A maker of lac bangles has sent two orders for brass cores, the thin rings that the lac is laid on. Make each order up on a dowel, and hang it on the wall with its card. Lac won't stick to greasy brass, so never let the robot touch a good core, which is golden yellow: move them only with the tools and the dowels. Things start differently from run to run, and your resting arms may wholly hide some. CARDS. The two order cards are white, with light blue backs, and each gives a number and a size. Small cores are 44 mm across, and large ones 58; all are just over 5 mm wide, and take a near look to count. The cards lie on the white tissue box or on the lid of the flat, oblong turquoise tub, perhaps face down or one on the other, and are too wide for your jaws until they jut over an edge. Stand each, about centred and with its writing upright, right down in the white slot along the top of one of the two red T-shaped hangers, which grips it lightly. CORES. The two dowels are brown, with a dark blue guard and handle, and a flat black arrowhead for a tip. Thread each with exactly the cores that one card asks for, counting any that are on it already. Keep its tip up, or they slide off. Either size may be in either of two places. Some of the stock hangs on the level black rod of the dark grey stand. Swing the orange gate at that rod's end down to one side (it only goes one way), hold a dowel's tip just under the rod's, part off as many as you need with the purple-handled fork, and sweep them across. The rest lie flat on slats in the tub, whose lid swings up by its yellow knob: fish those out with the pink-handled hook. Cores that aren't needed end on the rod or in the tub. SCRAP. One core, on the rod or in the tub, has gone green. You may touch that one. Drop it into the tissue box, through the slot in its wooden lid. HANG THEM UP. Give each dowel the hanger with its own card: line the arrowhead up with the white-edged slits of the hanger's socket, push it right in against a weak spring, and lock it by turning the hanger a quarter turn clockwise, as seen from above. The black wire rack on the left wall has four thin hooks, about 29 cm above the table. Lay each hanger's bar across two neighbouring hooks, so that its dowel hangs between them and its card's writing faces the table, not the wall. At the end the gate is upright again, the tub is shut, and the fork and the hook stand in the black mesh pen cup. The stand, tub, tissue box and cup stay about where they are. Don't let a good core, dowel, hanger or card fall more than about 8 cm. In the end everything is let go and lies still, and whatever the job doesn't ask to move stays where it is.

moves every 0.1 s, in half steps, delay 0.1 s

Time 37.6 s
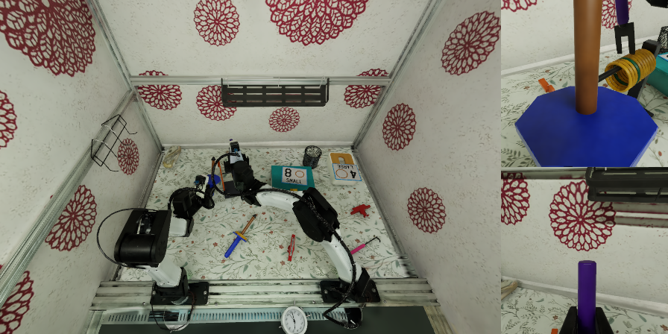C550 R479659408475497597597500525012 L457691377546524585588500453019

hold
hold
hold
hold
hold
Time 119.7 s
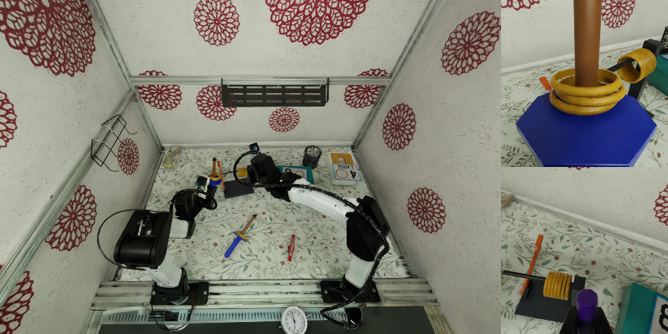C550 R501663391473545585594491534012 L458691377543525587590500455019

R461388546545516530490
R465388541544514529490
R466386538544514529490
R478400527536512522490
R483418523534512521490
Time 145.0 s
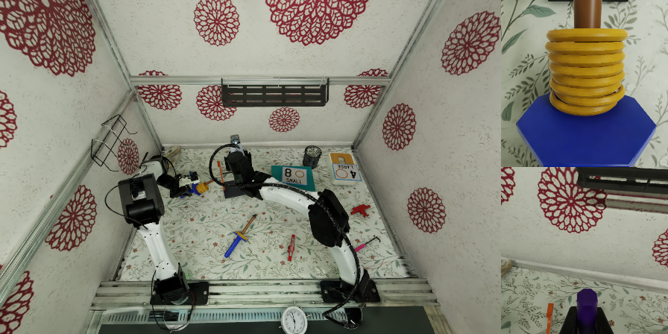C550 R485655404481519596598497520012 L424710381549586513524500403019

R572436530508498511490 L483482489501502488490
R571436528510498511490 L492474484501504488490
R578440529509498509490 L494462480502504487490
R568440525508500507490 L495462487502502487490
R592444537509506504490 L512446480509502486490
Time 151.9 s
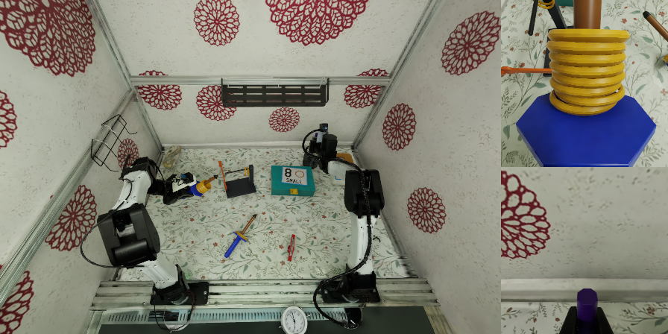C550 R583683450500528596600501500012 L438679361564571528523516404019

R497536495
R496536493
R496532493
R498536492
R498540492
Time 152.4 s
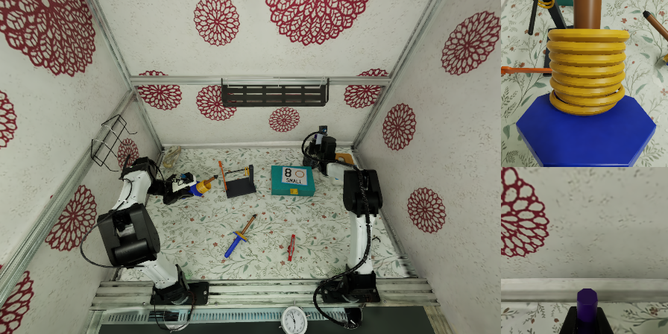C550 R583685450500527596600501500012 L438679361564572528523516404019

R497540490
R497536490
R498530492
R496526493
R496526493
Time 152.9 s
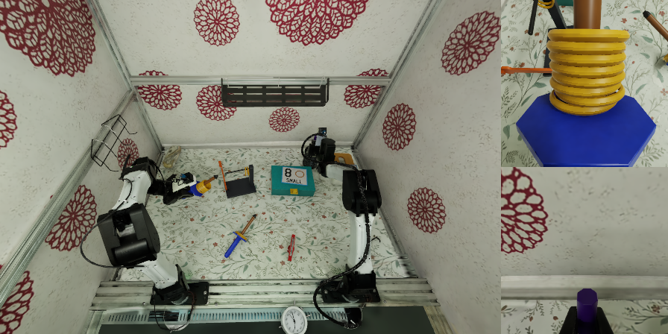C550 R583688450500527596600501500012 L438679361564572528523516404019

R496524493
R496524493
R497522490
R496522493
R497516495
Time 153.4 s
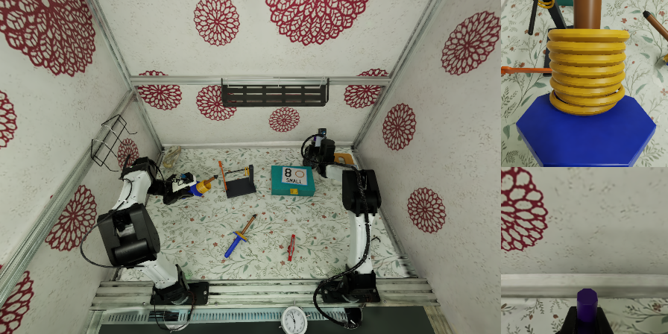C550 R582690450500528596600501500012 L438679361564572528523516404019

R499506498
hold
hold
hold
hold
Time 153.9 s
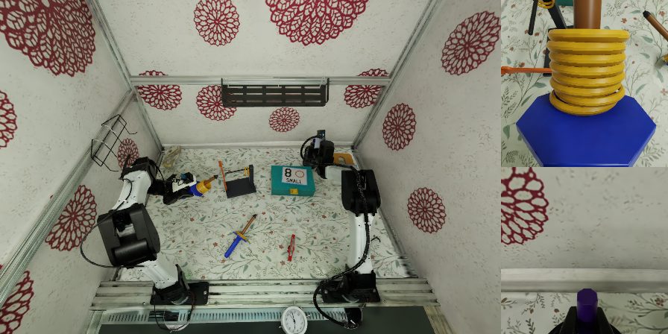C550 R582691449499529596600501500012 L438679361564572528523516404019

R502496499
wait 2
R502496499
R503496501
R503496501500500500521
R503496501500500500520
R500496500500500500517
R500496500
R501496502
R503496501
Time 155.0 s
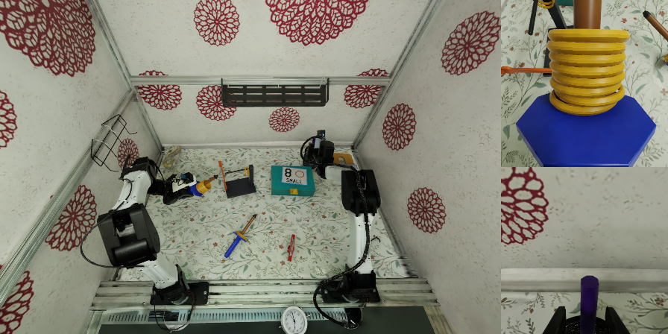C550 R582692449499529596600501500031 L438679361564572528523516404019

R501488493
R500480482
R500460462
R501432445
R501408445507500501500
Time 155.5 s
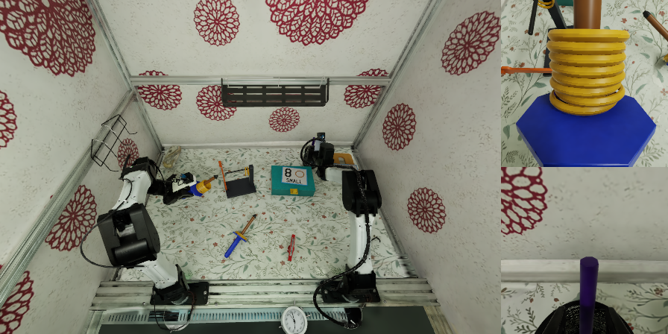C550 R582694445499533595600501500031 L438679361564572528523516404019

R499402455510500502500
R498432471507500501500
R498470483
R492498472492502502500
R486506456486502503500
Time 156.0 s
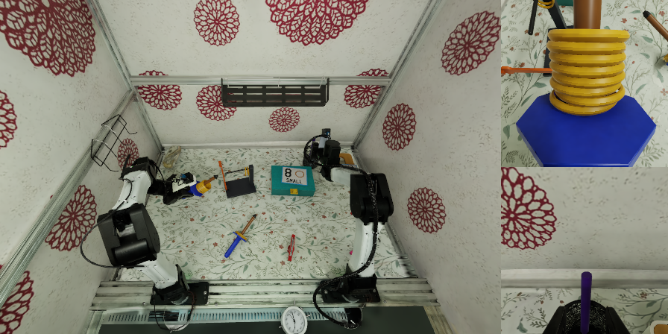C550 R582681439500528596600501500031 L438679361564572528523516404019

R475504432480504504500
R467492420478504505500
R465490412476506506500
R476492433481506508500
R482506431477508508507
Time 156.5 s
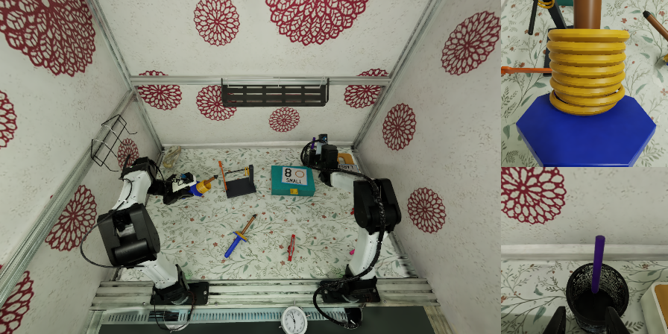C550 R576682425500541591600501500031 L438679361564572528523516404019

R482518423472510508507
R477524408468510508500
R479512425474508507500
R480510424474508507500
R482516419471510506500
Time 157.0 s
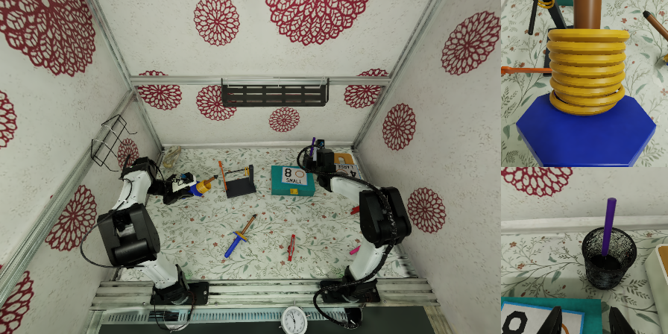C550 R572684413501553585600503497038 L438679361564572528523516404019

R478524403467510506500
R480518420473510505500
R484518418471510506506
R487522414470512507506
R481526399467512506500
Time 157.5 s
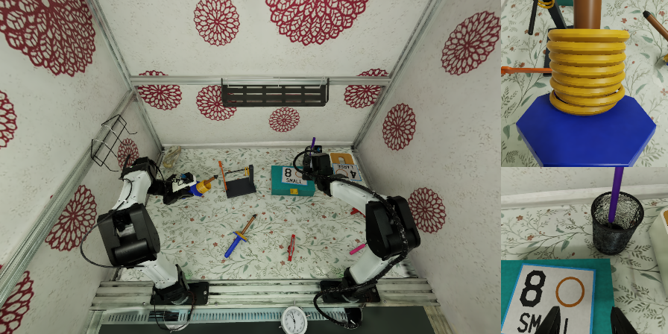C550 R567687401502564577600504494042 L438679361564572528523516404019

R486520417472510503500
R487520414471510504500
R487522412468512503500
R483522398466512504500
R487516414472512503500
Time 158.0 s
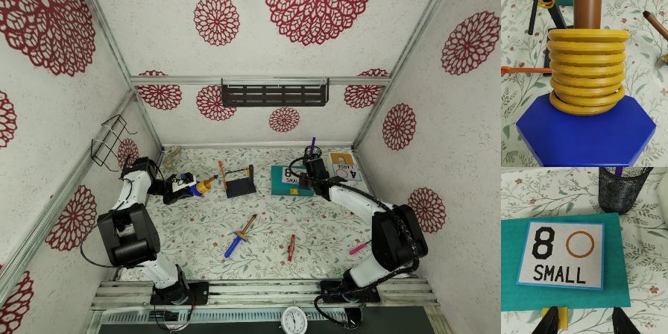C550 R561690387502576565599505491043 L438679361564572528523516404019

R490518413472512503507
R492522407470514502507
R486524397465514503500
R492518412470512500500
R494518411470512500500
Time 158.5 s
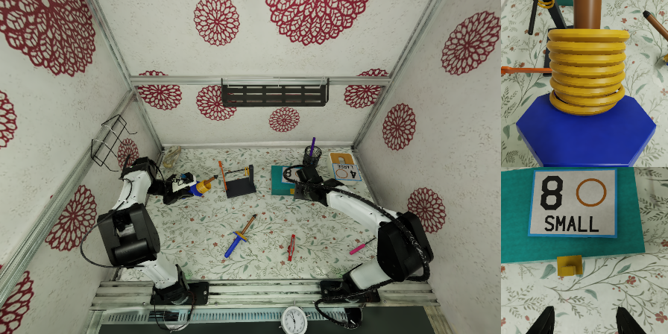C550 R556692372501585553599506487050 L438679361564572528523516404019

R492518407469514501500
R484516397467512502500
R490512413472512503500
R491512410471512504506
R489512406468512503506
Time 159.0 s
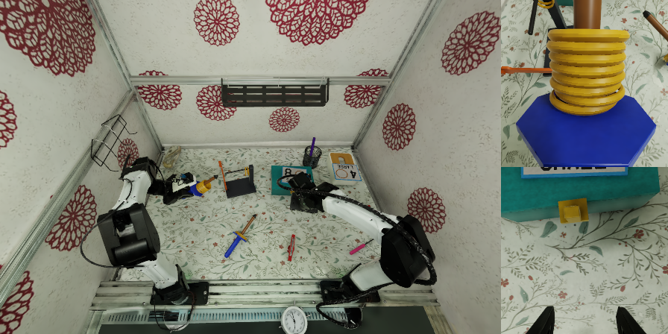C550 R551695358503592540598505483051 L438679361564572528523516404019

R482516392463512503500
R488514409470512502500
R490512408468512503500
R490512404468514503500
R487514394465512503500
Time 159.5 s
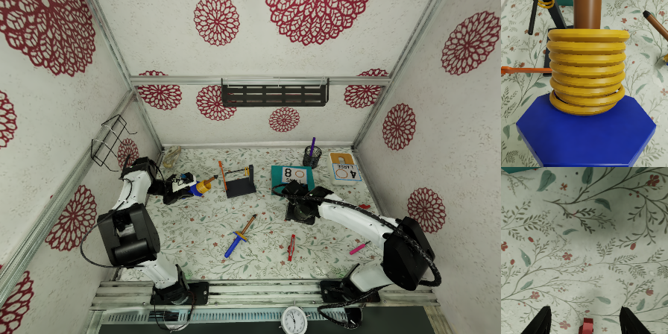C550 R546698345501597526598505480056 L438679361564572528523516404019

R494512406469512501500
R500512414470512498506
R503510424472512499506
R502508427474510498500
R506508434476510497500
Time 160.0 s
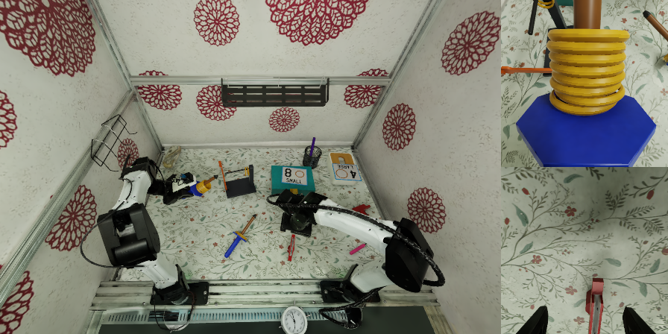C550 R540700331498599512597505476061 L438679361564572528523516404019

R509506441478508496500
R510506447479508495500
R512506451481508494500
R515506456484506495500
R516506458483506493500
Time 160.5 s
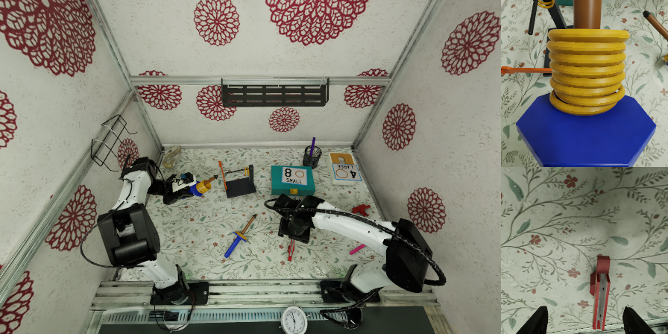C550 R538701327496600507597505474061 L438679361564572528523516404019

R516506458483506493500
R514502459486506494500
R515502465487506493500
R518502470487504493500
R520502474489504492500
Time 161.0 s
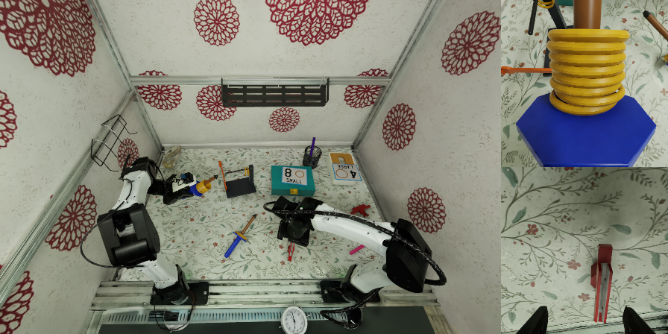C550 R537701324496600503596505473061 L438679361564572528523516404019

R520502474489504492500
R521502475489504492500
R521502475489504492500
R520502478492502493500
R514500484493502495500
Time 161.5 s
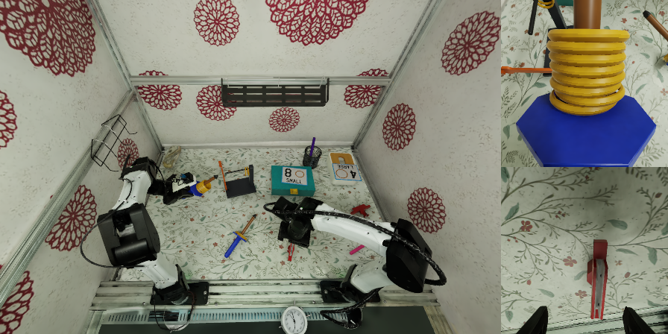C550 R539702322497600501596503472061 L438679361564572528523516404019

R508498489
R503496496
hold
R496498502
R497498504
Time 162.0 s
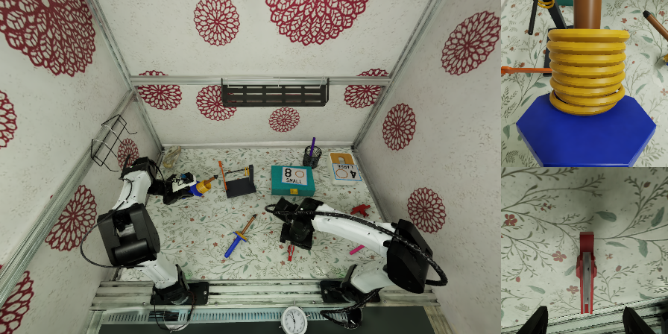C550 R540702320500600498596500471061 L438679361564572528523516404019

R497500504
R497500504
R497500504
R497500504
R497500504
R497500504
R496506502
R496514502
R497534499
R502554495502498499500
R502566495
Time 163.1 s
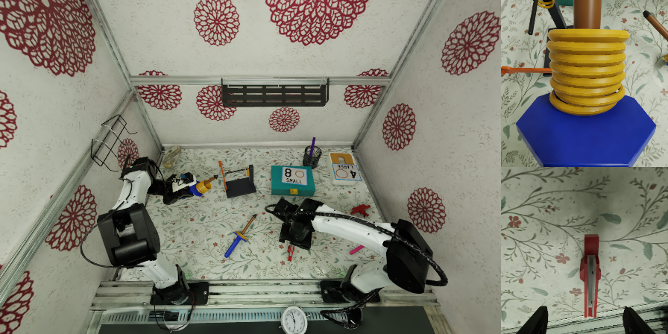C550 R540704320498600499596501472061 L438679361564572528523516404019

R497564499
R494556505
R495544507
R497536506
R499534503
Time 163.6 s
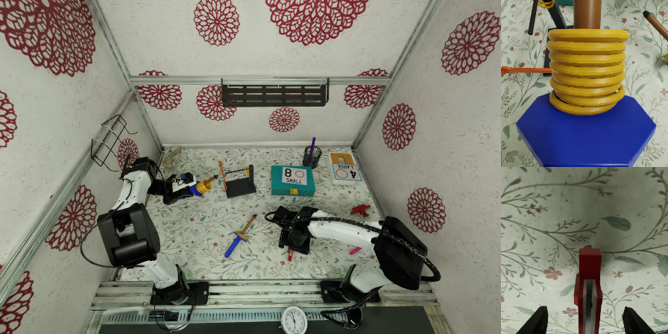C550 R540713319498600499596502473061 L438679361564572528523516404019

R503534501
R504534500
R504532500
R504530500
R506526499
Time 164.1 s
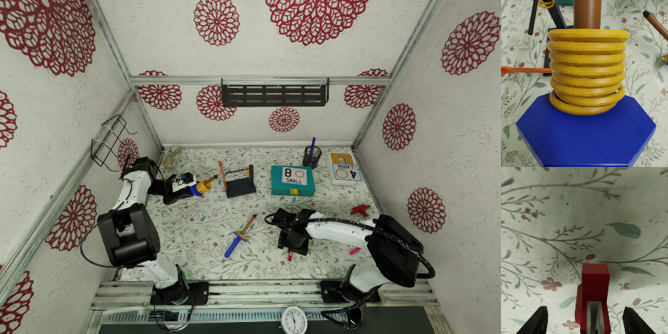C550 R539717320497600499596502473061 L438679361564572528523516404019

R505522497
R507518496
R507516496
R509516495497500495500
R510516497497502495500
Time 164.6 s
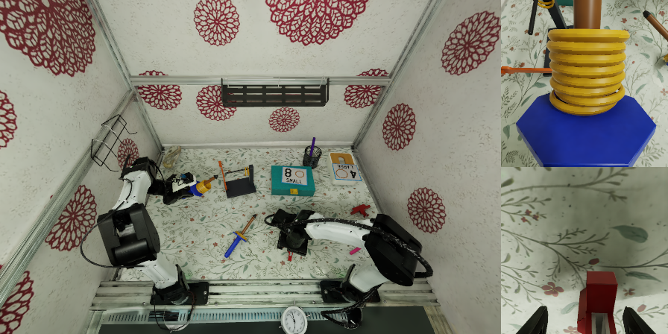C550 R539718320497600500596503473061 L438679361564572528523516404019

R511516494496500493500
R509512495499500494500
R506506499
hold
hold
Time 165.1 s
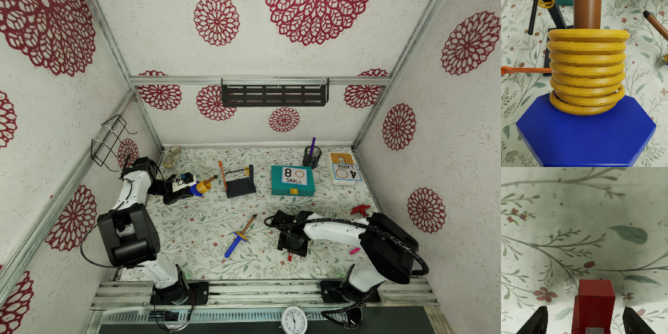C550 R540720319499600498596501473061 L438679361564572528523516404019

hold
hold
hold
hold
hold
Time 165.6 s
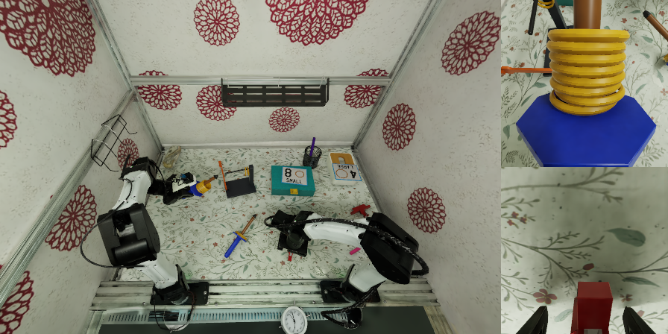C550 R540720320499600499596501473061 L438679361564572528523516404019

R500500500498500501460
R499500498498500501460
R499500498498500501467
R499500498498500501486
R499500498498500501486
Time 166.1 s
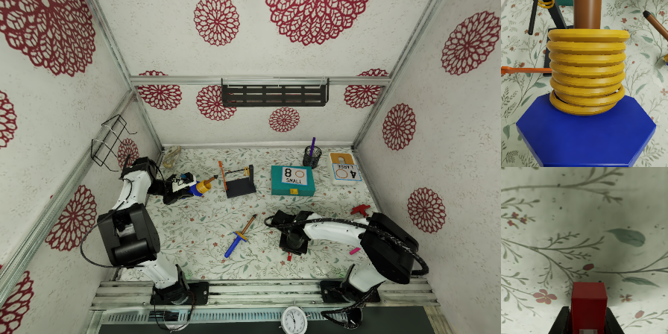C550 R540720320499600499596501473025 L438679361564572528523516404019

R499500498498500501486
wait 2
L516504492501500502490
L533506485
L558510474503498505490
L572508464505494506490
L577504466508492507490
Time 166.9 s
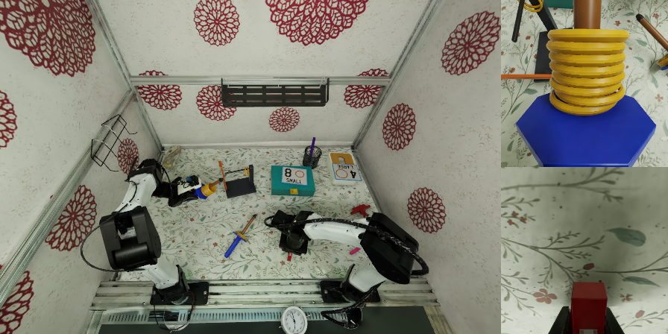C550 R540720320499600499596501473025 L444681358564572525521515403019

L550500483509490504490
R500484500 L545504492507486505490
R500468500 L552508491508486507490
R500452500 L563512483509486509490
R497452504 L551502489510488506490
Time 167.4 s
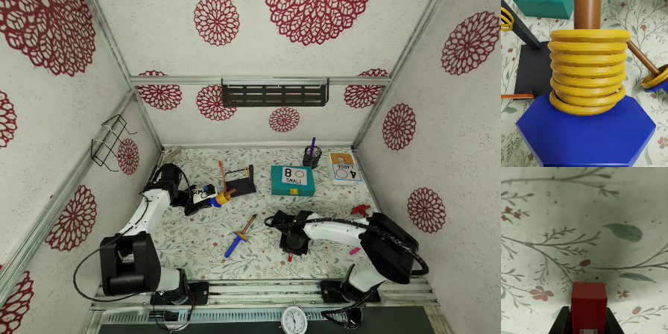C550 R540719319500600497596499473025 L459683350562574526520517404019

R496438509505500509490 L546500496512484505490
R498430513503500514490 L549504499512482505490
R498418517503500519490 L563508491513484507490
R498430517502500517490 L550502496514486504490
R499436516502498521490 L546498505515482503490
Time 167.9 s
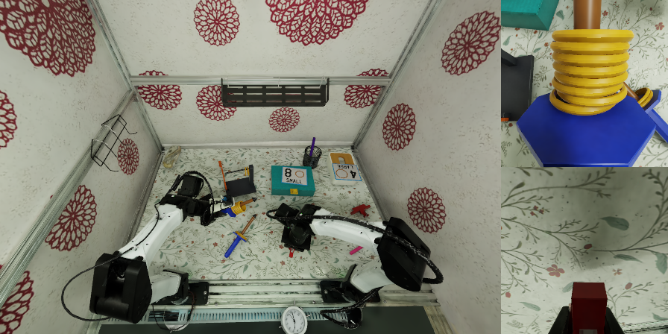C550 R540709320494600497596505471025 L474686342560576525518518403019

R501442515500498525490 L551498507517480502490
R500436522499498532490 L564498502520480503490
R492442520502496529490 L553494506519482501490
R489438522503494532490 L549490512520478499490
R489436522503494535490 L556488516521478498490
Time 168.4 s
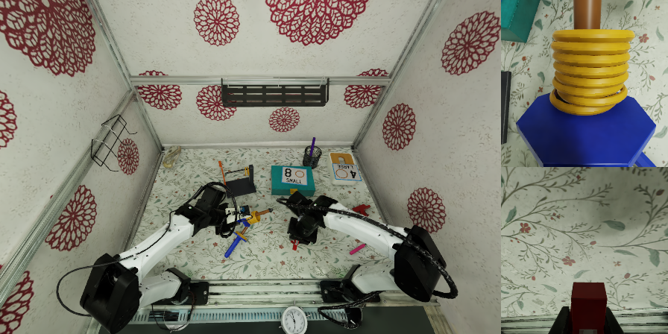C550 R542701323481598495593516468025 L486689336556579526517520404019

R492428527503496539490 L566490510522478500490
R490412532505496547490 L560490511521480498490
R488402533504494554490 L543492522519478497490
R488394533504494559490 L520486534520478494490
R485390533503492562490 L510480540519480492490
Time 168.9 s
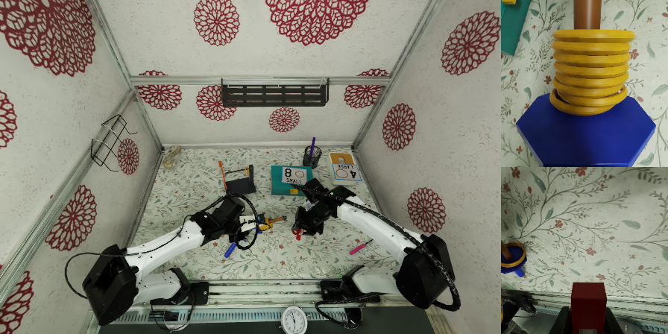C550 R543691329459591494586536463025 L497692330552580529518523404019

R484388529504490563490 L505478540518484491490
R484388526504490563490 L507478535518486491490
R483418516505490547490 L506478533516488492490
R483426511503490544490 L508478532516490492490
R485430510504490541490 L508480528513492491490
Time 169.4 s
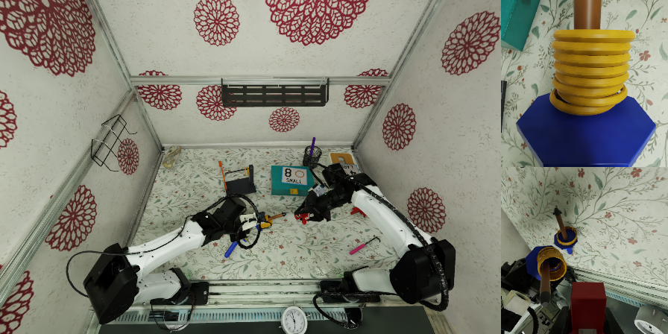C550 R542675336433574494570560461025 L497691332550580534523525406019

R489428517505494540490 L507484521511494492490
R490438515506494533490 L507488514508496494490
R482446509507494530490 L505490509506498495490
R478454509506496529490 L505492504
R479458511507498526490 L501494502
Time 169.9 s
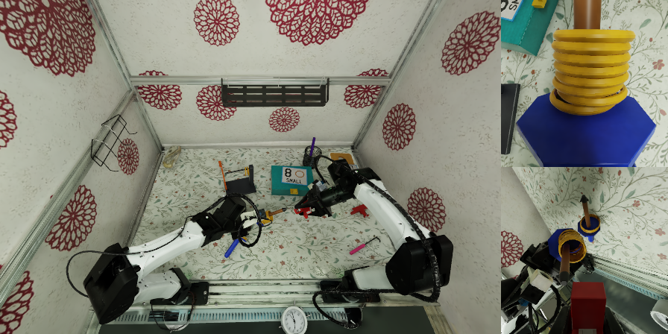C550 R541668338422561491559570460025 L498690335551576540527529408019

R479468511508498520490 L501496497
R479478511507498514490
R478486509507500512490
R477492508506500511490
R480492504505498509490
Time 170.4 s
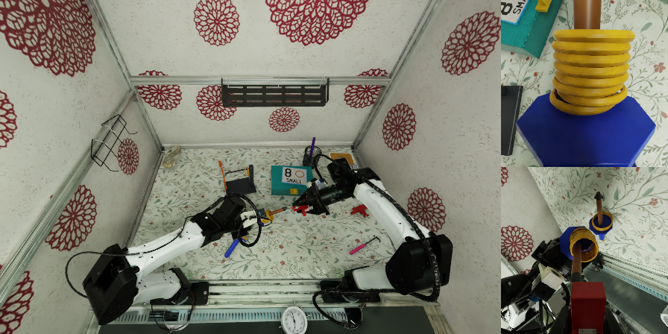C550 R538666339418556492555574461025 L498689336552575541528530409019

R484488504506498508490
R487484505506498508490
R488484504506498508490
R489484501506498508490
R492486502506498508490
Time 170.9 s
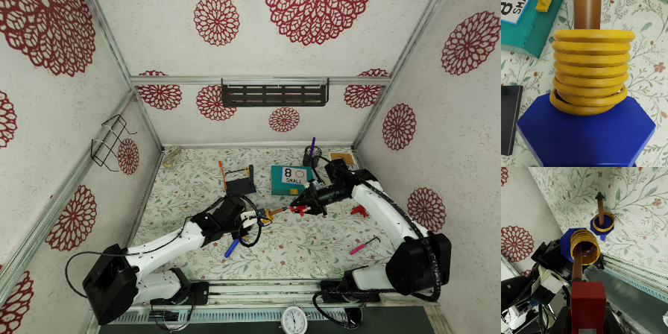C550 R537667339417556492554574461025 L498689336552575541528530409019

R492486502505498506490
R495490498505500504490
R496492497
R499494498
R502494499
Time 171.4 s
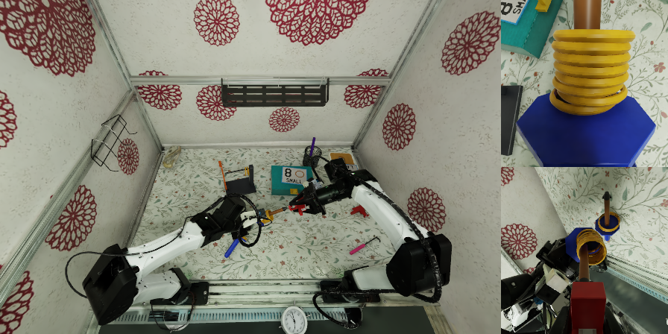C550 R536665340416554493552577462025 L498689336552575541528530409019

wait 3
R499502498
R497502499
R493506499500498500490
R488510499
R491510500
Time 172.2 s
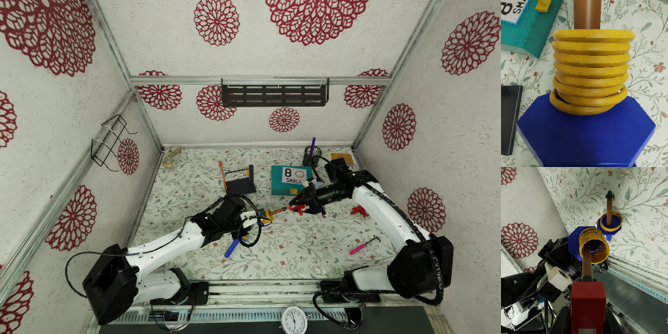C550 R535665339416553493552577463025 L498689336552575541528530409019

R494510501
R497506504
R496506502
R498506501
R498506501
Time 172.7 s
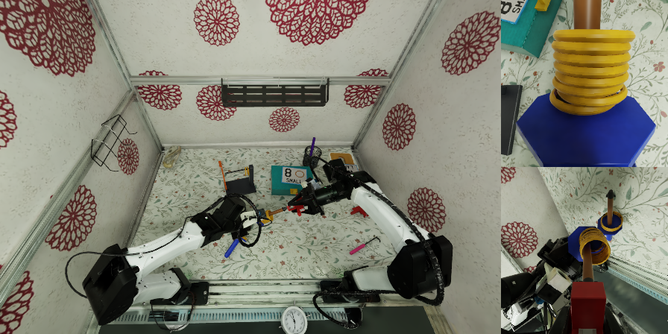C550 R534665339416553492552577464025 L498689335552575540528530409019

R501506502
R501504502
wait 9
R498506501499498498490
R496508500
R496506500
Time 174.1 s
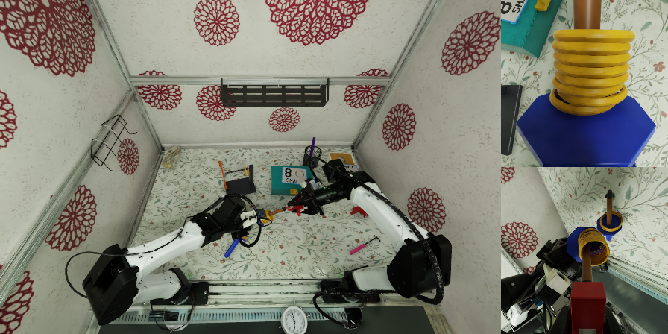C550 R534666339416553492552577463025 L498689335552576540528530409019

R497504499
hold
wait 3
R498502501
hold
R496502500
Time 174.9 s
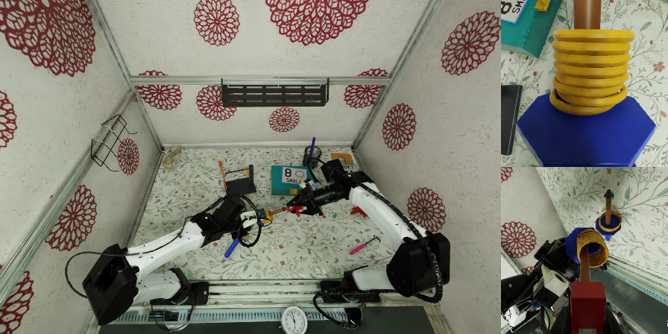C550 R534667339416553491553577464025 L498689335552575540528530409019

R493504499
R491504500
R489504501500502500490
R487504500
R486506499
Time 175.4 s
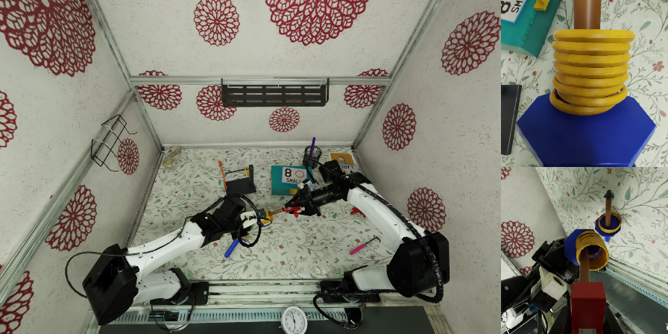C550 R532668339416554491553577465025 L498689335552576540527530408019

R484504499
R486504499 L502498504
R486502499 L500498504
R486502499 L500498504
R486502499 L502498504
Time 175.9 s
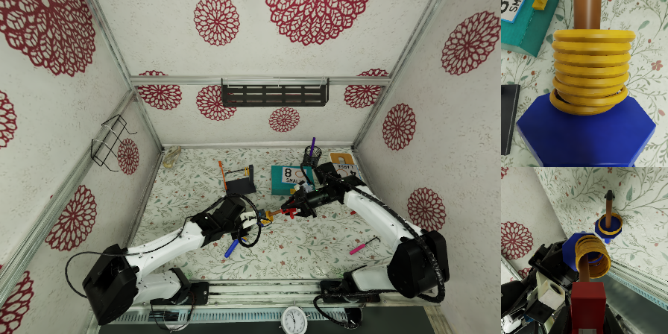C550 R529671339416554491553577464025 L498690335552576539527529408019

R488500499 L504496503
R491496500 L505494504
R493492499 L505492506
R492490497 L507490505
R494490497 L509490504
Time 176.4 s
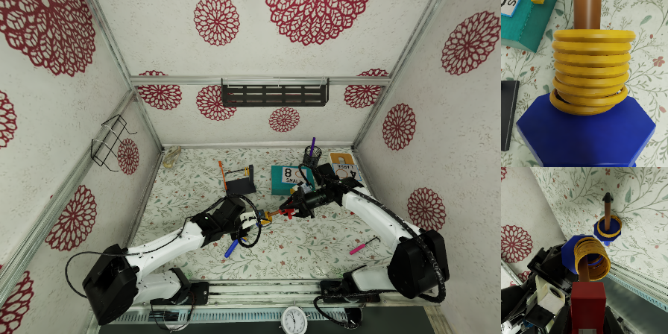C550 R528672339417554491553576463025 L497690335550577540528529408019

R494492497 L509492504
R495492494 L508492503
R495492496 L508492503
R495494496 L506492503
R495494496 L506492503
